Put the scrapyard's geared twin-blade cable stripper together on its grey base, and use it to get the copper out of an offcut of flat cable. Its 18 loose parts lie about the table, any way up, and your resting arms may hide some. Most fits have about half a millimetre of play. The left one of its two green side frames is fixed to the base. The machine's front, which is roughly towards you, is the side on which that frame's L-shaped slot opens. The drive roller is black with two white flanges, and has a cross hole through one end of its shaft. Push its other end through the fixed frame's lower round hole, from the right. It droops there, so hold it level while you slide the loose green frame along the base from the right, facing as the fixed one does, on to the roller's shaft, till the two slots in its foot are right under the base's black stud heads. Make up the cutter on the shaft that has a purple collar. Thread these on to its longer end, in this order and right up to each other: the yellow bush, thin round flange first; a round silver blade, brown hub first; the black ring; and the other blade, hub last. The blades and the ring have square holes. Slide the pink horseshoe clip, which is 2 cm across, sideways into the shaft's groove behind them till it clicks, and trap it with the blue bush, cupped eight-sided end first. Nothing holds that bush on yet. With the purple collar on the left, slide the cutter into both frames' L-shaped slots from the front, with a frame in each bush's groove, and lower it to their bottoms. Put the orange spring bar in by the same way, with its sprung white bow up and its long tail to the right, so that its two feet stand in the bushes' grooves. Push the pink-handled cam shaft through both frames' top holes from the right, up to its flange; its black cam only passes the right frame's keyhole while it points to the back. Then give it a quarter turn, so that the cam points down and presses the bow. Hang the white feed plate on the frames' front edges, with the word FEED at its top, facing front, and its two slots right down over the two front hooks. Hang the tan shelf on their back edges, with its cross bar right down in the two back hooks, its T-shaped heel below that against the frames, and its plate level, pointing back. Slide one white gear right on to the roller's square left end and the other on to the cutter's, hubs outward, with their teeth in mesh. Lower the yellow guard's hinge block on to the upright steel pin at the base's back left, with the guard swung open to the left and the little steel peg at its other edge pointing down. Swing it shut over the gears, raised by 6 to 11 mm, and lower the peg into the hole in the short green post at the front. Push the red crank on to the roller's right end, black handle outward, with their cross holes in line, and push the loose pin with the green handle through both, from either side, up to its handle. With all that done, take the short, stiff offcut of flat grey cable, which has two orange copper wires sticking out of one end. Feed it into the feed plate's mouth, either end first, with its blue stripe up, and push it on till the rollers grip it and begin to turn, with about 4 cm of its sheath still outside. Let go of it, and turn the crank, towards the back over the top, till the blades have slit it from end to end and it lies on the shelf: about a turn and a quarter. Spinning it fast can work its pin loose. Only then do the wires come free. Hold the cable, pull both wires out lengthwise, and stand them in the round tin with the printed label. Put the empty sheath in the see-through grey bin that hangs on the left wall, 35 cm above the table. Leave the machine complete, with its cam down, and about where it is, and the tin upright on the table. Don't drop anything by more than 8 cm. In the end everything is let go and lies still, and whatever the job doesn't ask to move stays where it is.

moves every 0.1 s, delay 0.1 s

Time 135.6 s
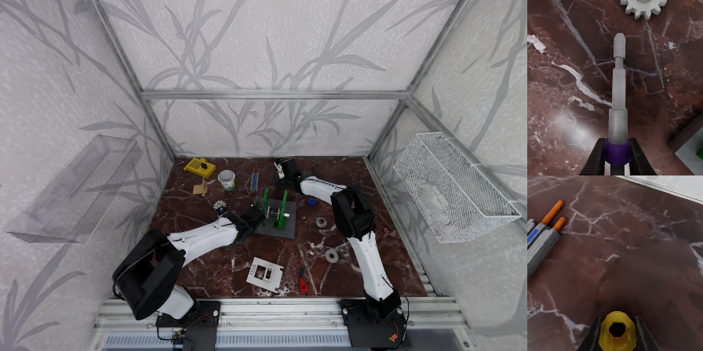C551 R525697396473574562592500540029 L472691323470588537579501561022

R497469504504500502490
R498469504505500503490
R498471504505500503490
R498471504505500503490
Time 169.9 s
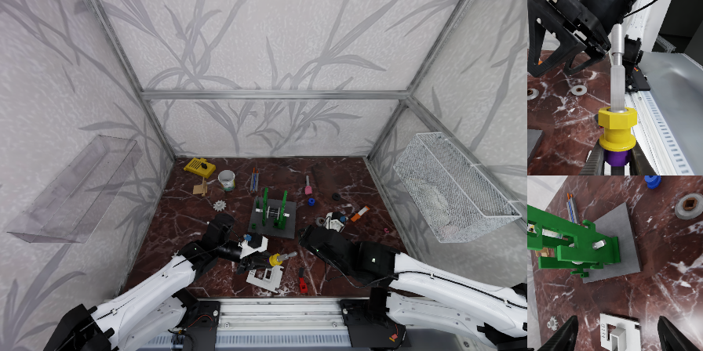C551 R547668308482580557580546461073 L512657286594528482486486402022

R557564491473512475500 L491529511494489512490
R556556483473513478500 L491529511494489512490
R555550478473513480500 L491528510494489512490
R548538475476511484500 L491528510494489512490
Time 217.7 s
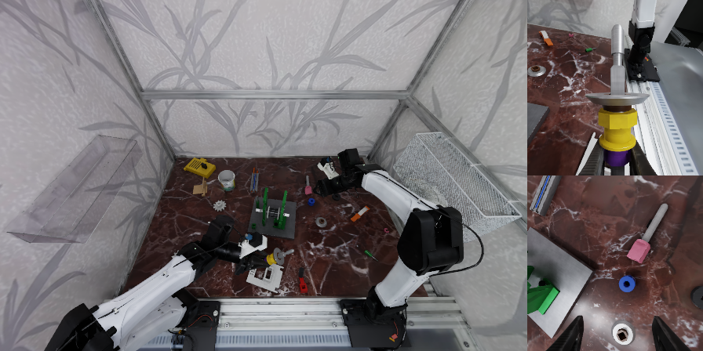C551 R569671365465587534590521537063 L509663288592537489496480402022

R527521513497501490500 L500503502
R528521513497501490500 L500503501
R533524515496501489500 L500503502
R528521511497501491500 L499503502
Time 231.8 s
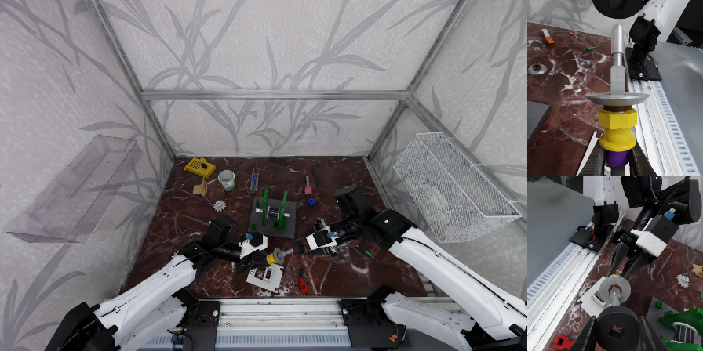C551 R530640293413546482468475592039 L509664289592537489497480402022

R496505499497499501490
R497507498497498500490
R497507497496498500490
R497507497496498500490
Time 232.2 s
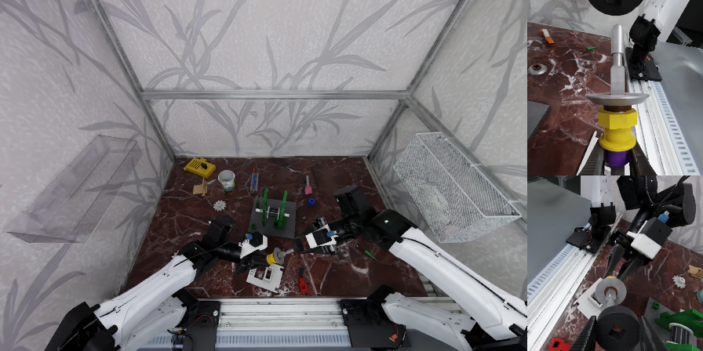C551 R529640293413545482468475592039 L509664289592537489497480402022

R497507497497498500490
R497507497496498500490
R497507497496498500490
R497507498497498500490
R497507498497498500490
R497507498496498500490
R497507498496498500490
R497507498497498500490
R497507498497498500490
R497507498496498500490
R497507497496498500490
R497507498497498500490
R497507498497498500490
R497507498497498500490
R497507497496498500490
R497507498496498500490
R498507498496498500490
R498507498496499500490
R498507498497499500490
R498507498497498500490
R498506498497498500490
R498506498497498500490
R498506498497498500490
R498506498497498500490
R498506498497498500490
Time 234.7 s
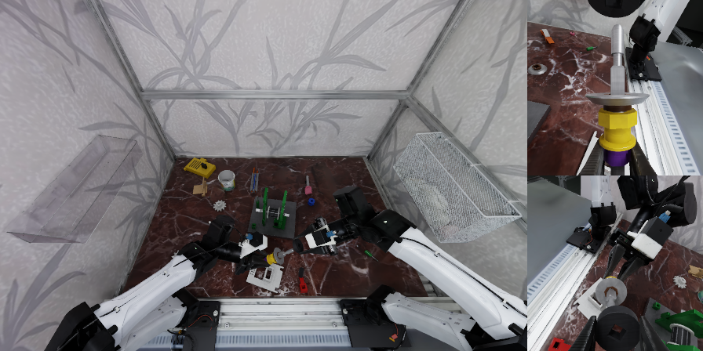C551 R529640293413545482469475592039 L509664289592537489497480402022

R498505497497498500490
R499503497
R499500498
hold
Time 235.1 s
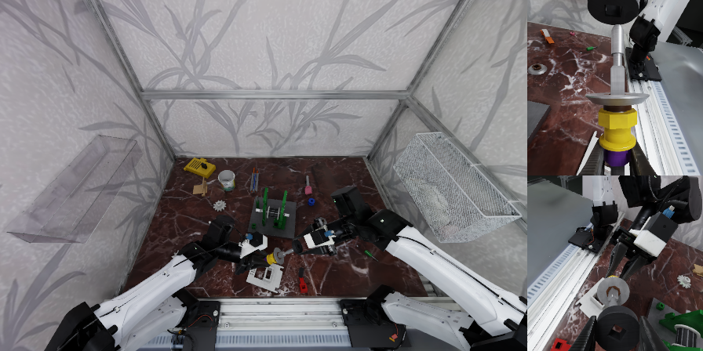C551 R529642293413545481468477592039 L509664289592537489497480402022

hold
hold
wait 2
R499502498499500501490
R498504498498500501490
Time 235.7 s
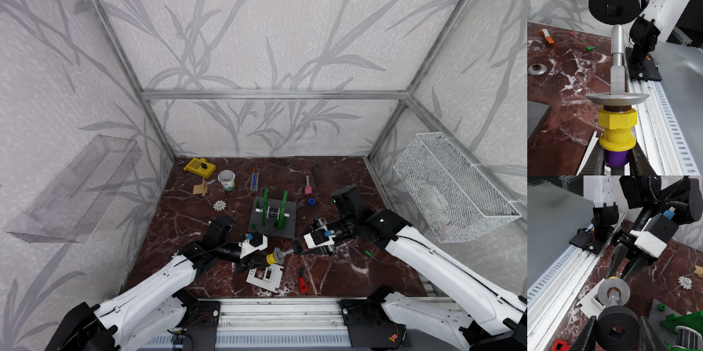C551 R529642293413545480467478592039 L509664289592537489497480402022

R497505498497499501490
R497504498497500501490
R497502499
R498502500
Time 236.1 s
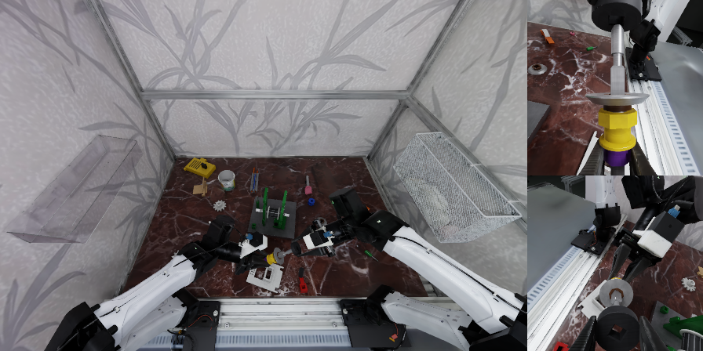C551 R528644292413544478466479592039 L509664289592537489497480402022

hold
hold
hold
hold
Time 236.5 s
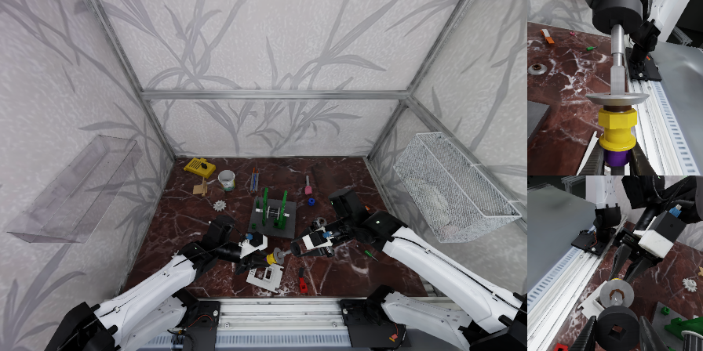C551 R528643292413543478466479592039 L509664289592537489497480402022

R497503499498501501490
R494506498498501502490
R491508498
R488508499
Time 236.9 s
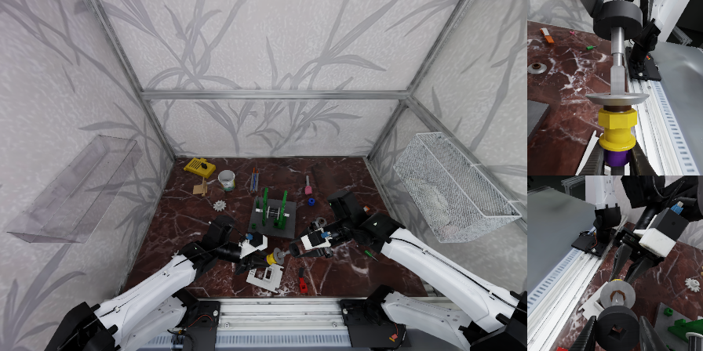C551 R526646291412541477467481592039 L509664288592538489497479402022

R487508499500501501490 L500498501
R487508500500502501490 L500498501
R488507502499505501490 L500498502
R489507502499507501490 L500498502
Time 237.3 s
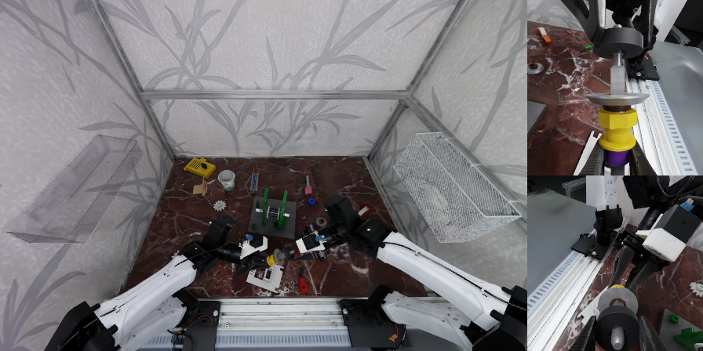C551 R523648290411540476467482593039 L509664288592538488496479402022

R490505503501505499490 L500498502
R492504503504502497490 L500498503
R492503503505497497490 L500498503
R491505503506494498490 L501497503
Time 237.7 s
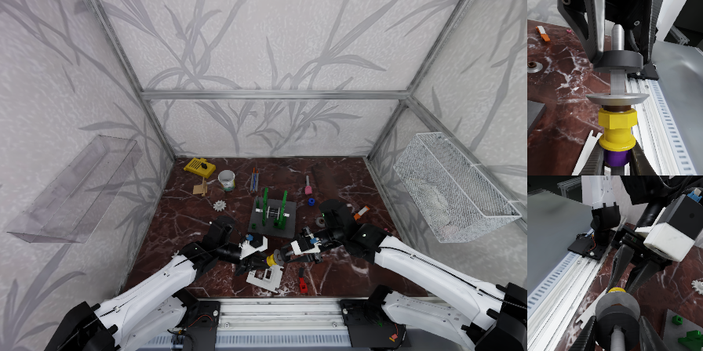C551 R520651290412541477468483593039 L509664287592538487496478403022

R494502503505495499490 L501497503
R494501502504497502490 L501495503503500498490
R492500501503499505490 L502493503503500497490
R492499501503500505490 L502493502503501497490
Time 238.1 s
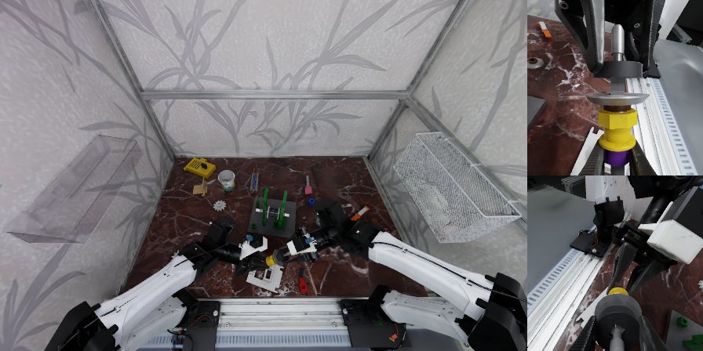C551 R519653290413542475466484593039 L509666288591539489498477403022

R490500500503501504490 L503492502503501497490
R489499500504502502490 L504490503504501496490
R490498500505501502490 L504489504505501496490
R491496501506500502490 L505487505506501495490
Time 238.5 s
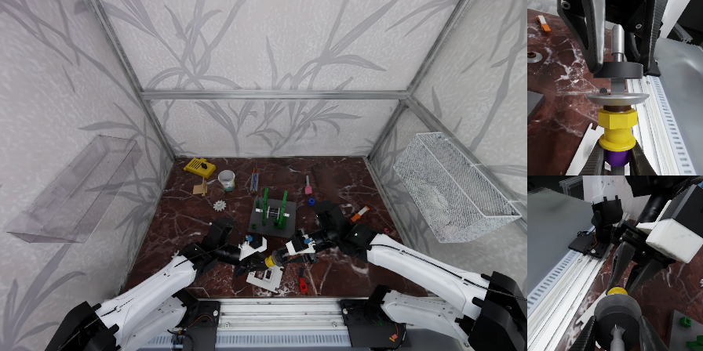C551 R519655290412542476468487594039 L508667287590541488499474403022

R492494501506499503490 L505485506506501495490
R492493501506499503490 L506485506507501495490
R492493501506499503490 L506485506507501495490
R492493501506499504490 L506485506507501494490
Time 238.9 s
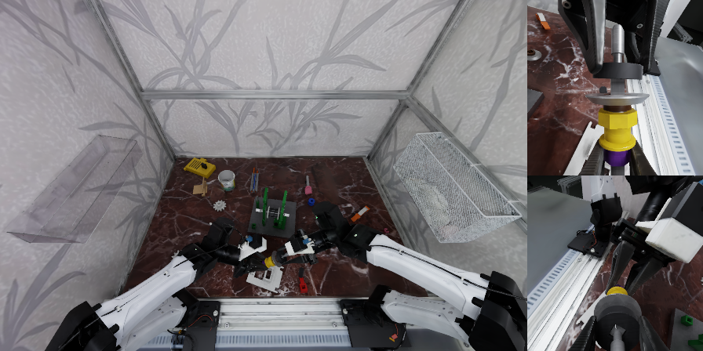C551 R518655290413542477469487594039 L508668287590541488499474403022

R492493501507499504490 L506484506507501494490
R492493501507498504490 L506484506507501494490
R493493501507498504490 L506485506507501494490
R493493501507498504490 L506484506507501494490
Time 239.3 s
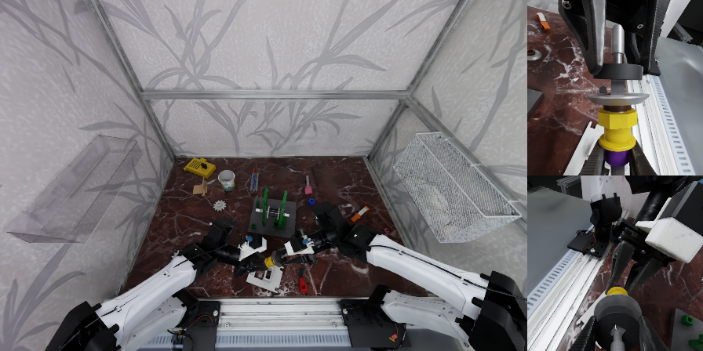C551 R518655290412542477469487594039 L508667287590541488499474403022

R493493501507498504490 L506485506507501494490
R493493501507498504490 L506484506507501494490
R493493501506498504490 L506485506507501494490
R496490502507498504490 L506485506507501495490
R499488502506498503490 L506485506507501495490
R502485502506498503490 L506485506506501495490
R505483503506498503490 L506485506506501495490
R505484502506499503490 L505485506506501495490
R503486500505498503490 L504487505505501496490
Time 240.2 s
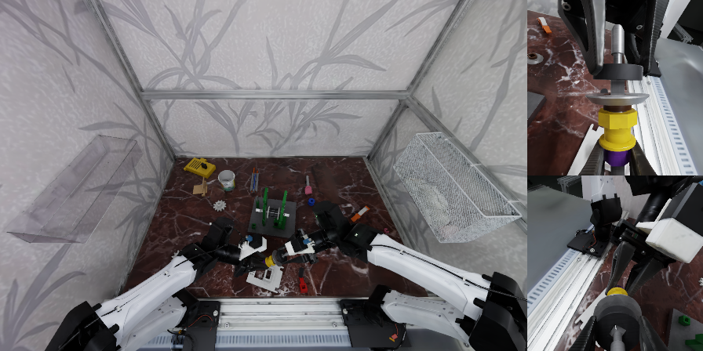C551 R519654290412543477468485593039 L508666288591539489498477403022

R500490501503502503490 L503489504504501497490
R497492502502505502490 L503490503503501497490
R497493502500506501490 L503490503503501497490
R498494503498506498490 L503491503502500498490
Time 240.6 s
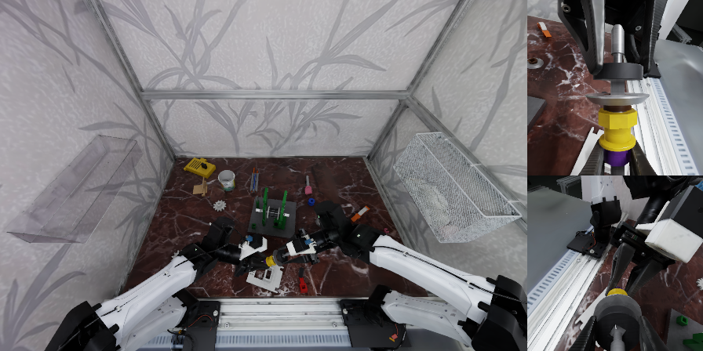C551 R519653290412542479470485594039 L509666287591539488497478403022

R498495503499502499490 L503491503502500498490
R499495502502498499490 L502491503503500498490
R499494502504495501490 L502491504503500498490
R499494502505494502490 L502492504503500498490
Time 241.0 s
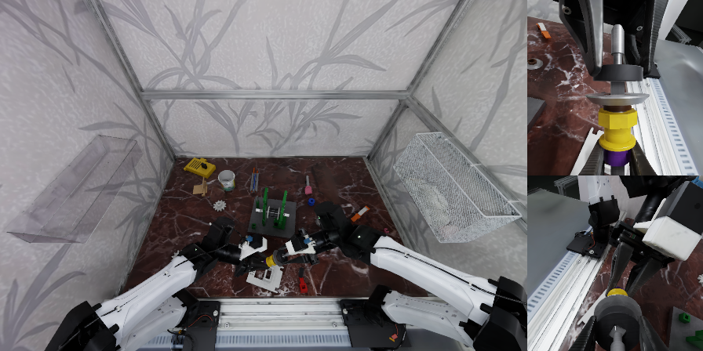C551 R519653290413543478470488595039 L509666287591539488497477403022

R499494502506493504490 L502491504503500498490
R500493500507492505490 L502491504503500498490
R500492501508493506490 L503491504503500498490
R499492501510493507490 L503491503503500498490
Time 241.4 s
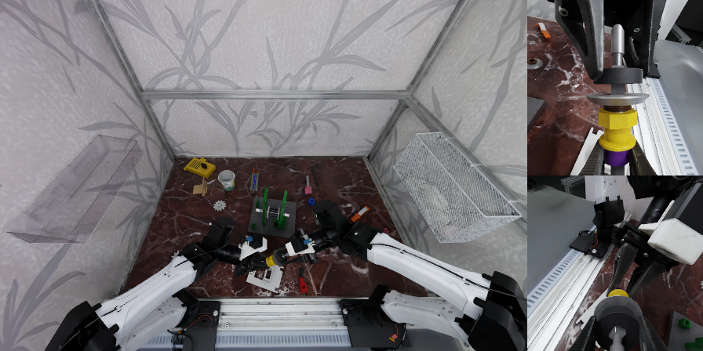C551 R519654290413542475465484592039 L509666288592539489497478403022

R499492501508497506490 L502491503
R499492500506501506490 L502492502
R499492501503502503490 L502492501
R499493501500503500490 L502491501
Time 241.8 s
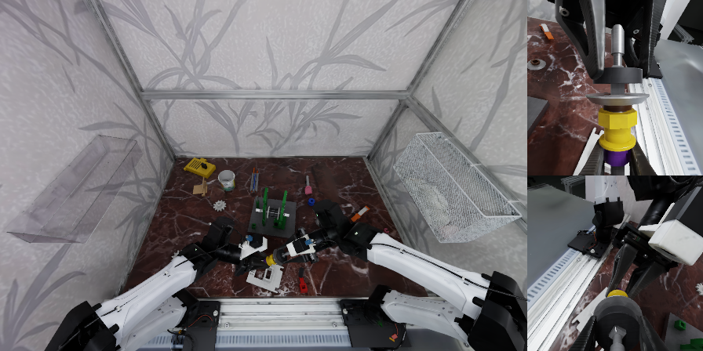C551 R519653290412540476466481592039 L509666288592539489498479402022

R499493502 L502492501
R499493502 L502492501
R499493502 L501492501
R499493502 L501492501
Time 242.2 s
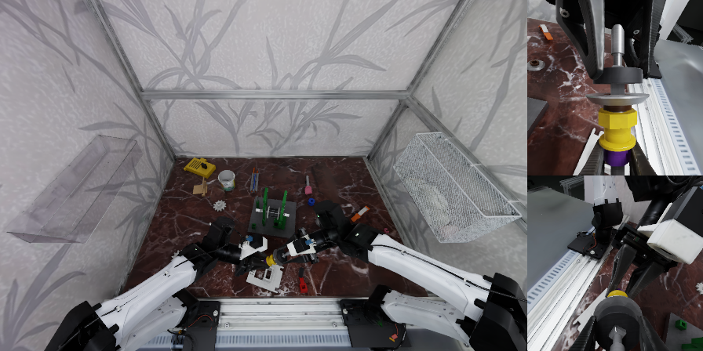C551 R519653290412541476467483593039 L509666288592539489497479402022

R499493502 L501492501
R499493502 L502492501
R499493502 L502492501
R499494502 L501493502
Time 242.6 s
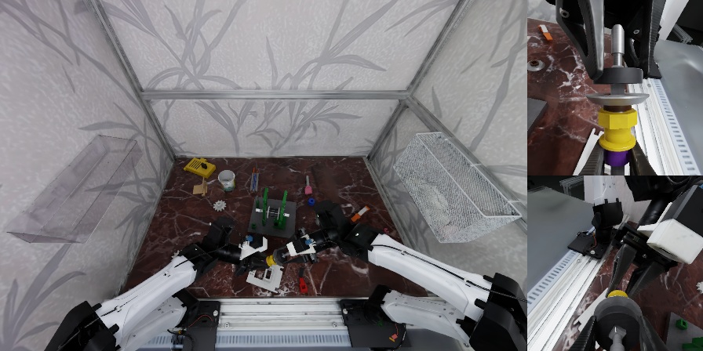C551 R519653290412541476467483593039 L509665288592538489497479402022

R499494502503501501490 L501493502
R499495502503500502490 L501493502
R499495503502500502490 L501494502
R499495503 L501494502
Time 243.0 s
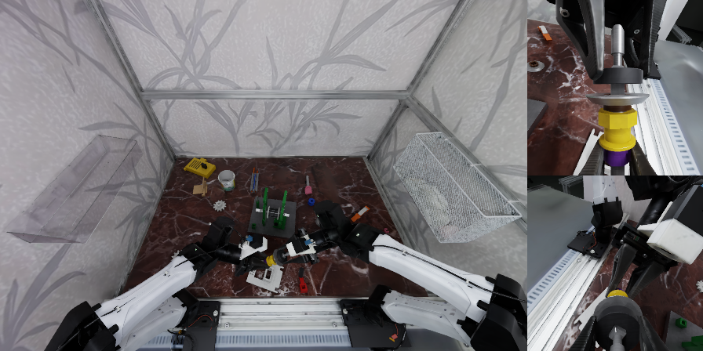C551 R519653290412542477467483593039 L509665288592538489497479402022

R499495503 L501494502
R499495503 L501494502
R499495503502500502490 L501494502
R499495503 L501494502
R499496502 L501496502
R500498502 L500497501
R500498502
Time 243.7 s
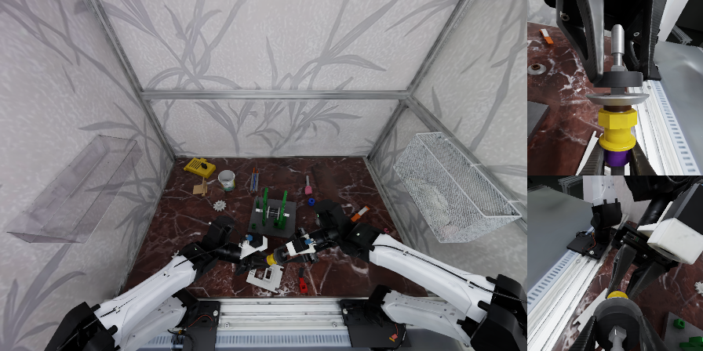C551 R518652290412542477467483593039 L509664288592538489497480402022

R500499501
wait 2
R500499501
hold
R498501501500501502490
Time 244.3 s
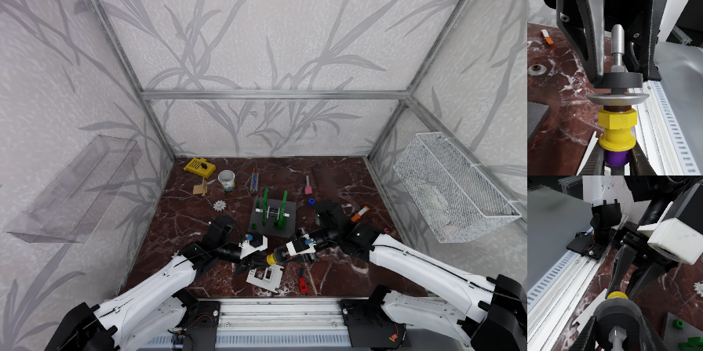C551 R518652290412541477468482593039 L509664288592537489497480402022

R496503500499502503490
R495506500500501501490
R494507499501499499490 L501502498
R495507499 L501502499
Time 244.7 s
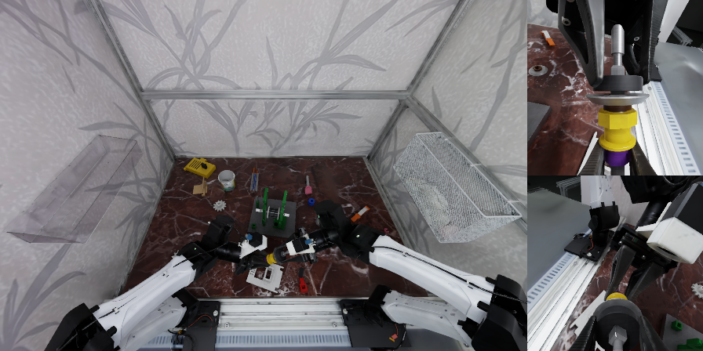C551 R517652290411540478468481593039 L509663288592537489497480402022

R495506500 L500502499
R496505500
R497505500
R497504500
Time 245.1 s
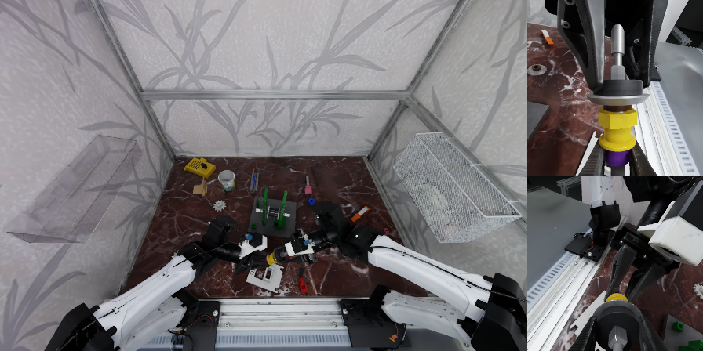C551 R517652290411540478468481593039 L509663288592537489497480402022

R497504500
R497504500
R497504500
R497504500
R497504501
R498503501
R498502501 L501499501
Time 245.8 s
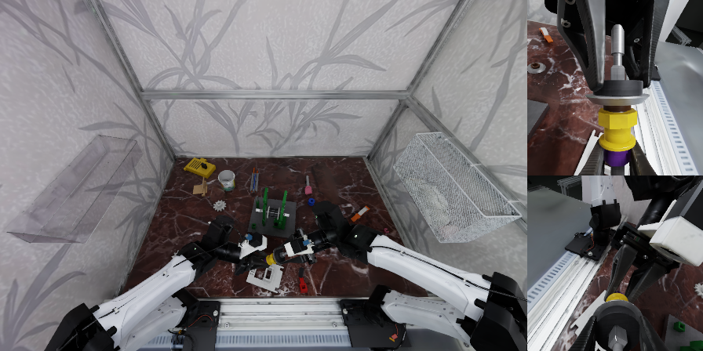C551 R517653290412541477468482593039 L509664288592538489497479402022

R498502500 L501499502
R498502500 L501499502
R498502501 L501499502
R498502500 L501499502
R498501500 L501499502
R498501500 L501499501
R498501500 L501499501
R498501500 L501499501
R498501500 L501498501
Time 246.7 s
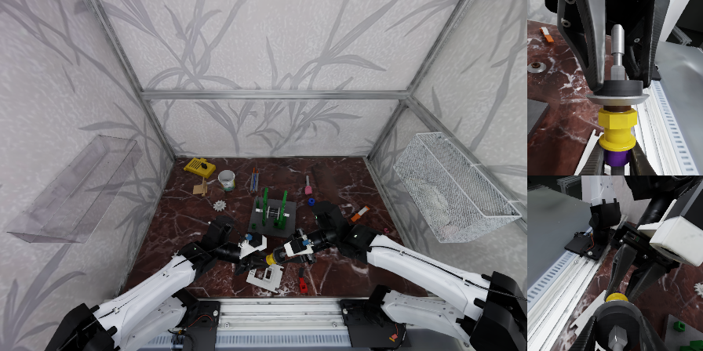C551 R517653290412541478468482593039 L509664288592538489497479402022

L501498502
R501502500499500499522 L501498502
R504504499498500498522 L501498502
R504504499498501498515
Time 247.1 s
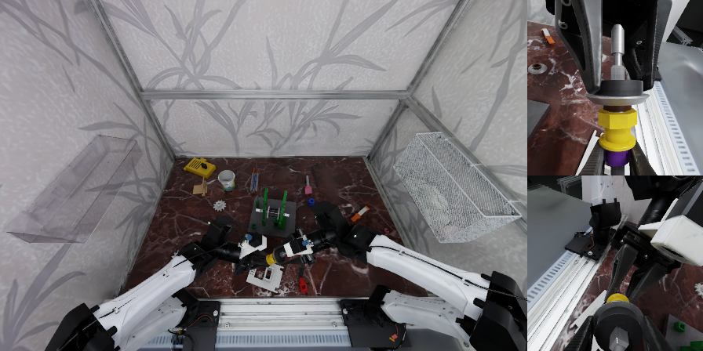C551 R517653290412541477467482593059 L509663289593537490497481402022

R504504500498501498500 L500502499
R504504500497501498500 L499503498497500501490
R504504500497501498500 L499503498
R504504500497501498500 L499503498497500501490
R504504500498501498500 L499503497
R504504500498501498500 L499503497
R504504500498501498500 L499503497
R504504500497501498500 L499503497
R504503500497501498500 L499503497
R504503500498501498500 L499503498
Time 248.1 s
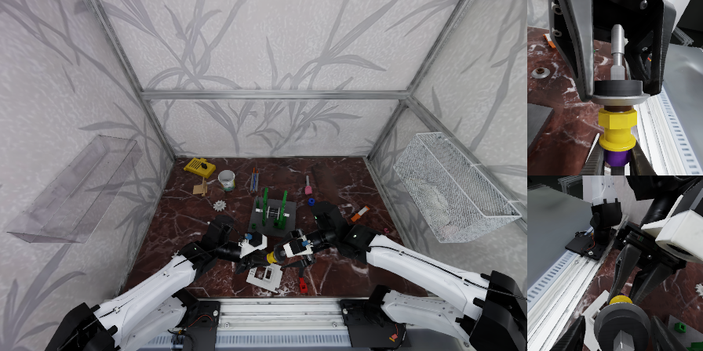C551 R517653290412541477467482593059 L510663289593536490497482402022

R504503500 L499503498
R504503500 L499503498
R504503500 L499503498
R503503499 L498502498
R514494501 L498502498
R524484502 L499502498
R533475503 L499502498
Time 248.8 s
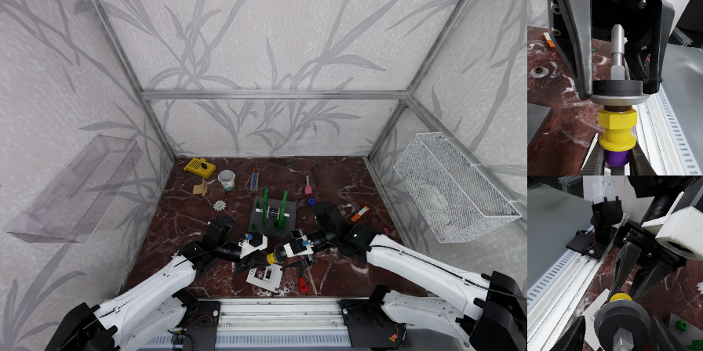C551 R520652292412543479469483594059 L510663289593536490497481402022

R536468500 L499502498
R533481506496502496484 L499502498
R530496514492505490484 L499502498
R524519527489512481491 L499502498
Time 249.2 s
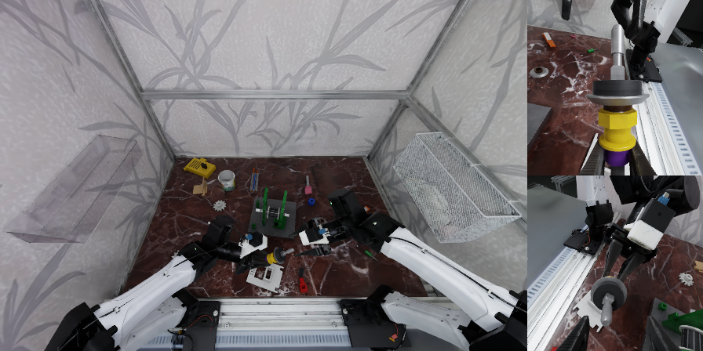C551 R529644298413547484474485595044 L510663289593536490497481402022

R520536537486517475500 L499502498
R523547544487521471500 L499502498
R527550548488524469500 L499502498
R533549550489526468500 L499502498
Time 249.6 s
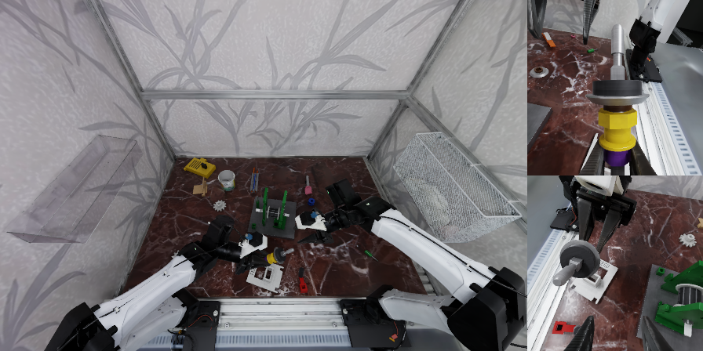C551 R534655309424564490487500599044 L510663289593536490497481402022

R537548550490527468500 L499502498
R543548548490528467500 L499502498
R548548545491528467500 L499502498
R553546542491528466500 L499502498
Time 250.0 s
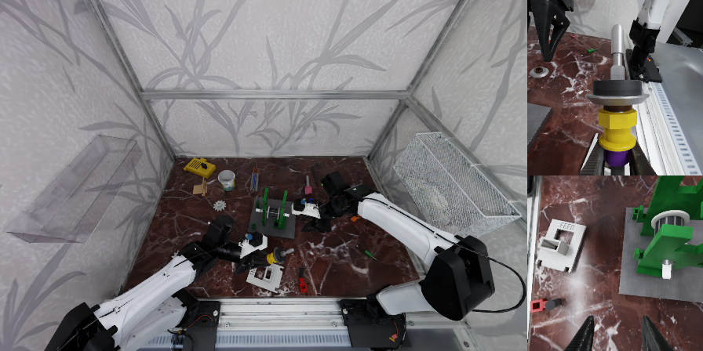C551 R543670325446584499514510599044 L510663289593536490497481402022

R556545539492528466500 L499502498
R559542535493527466500 L499501498
R561540531493526467500
R555532523494522471500
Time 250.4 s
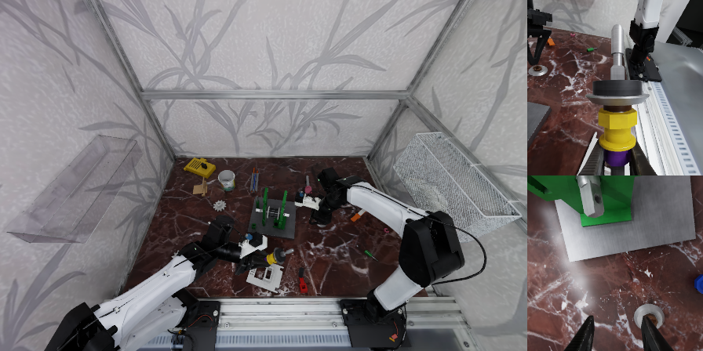C551 R560684338479598503543507590044 L509664289592537489497480402022

R549525518495518475500
R534515508497512483500
R523507502498508489500
R514503498498505493500
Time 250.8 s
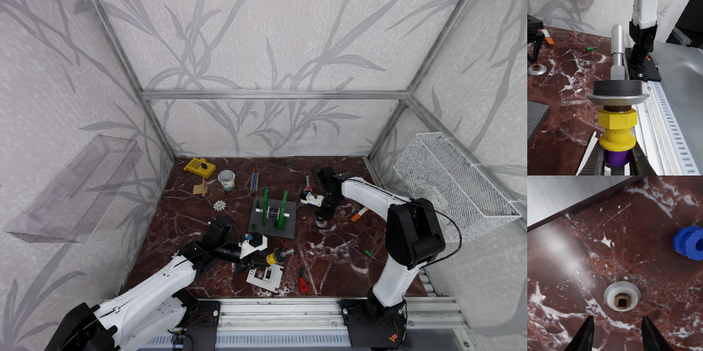C551 R568689342495600503553501585044 L509664288592537489497479402022

R510502497498504496500
R509502497498503497500
R508502497498503497500
R507502497498503498500
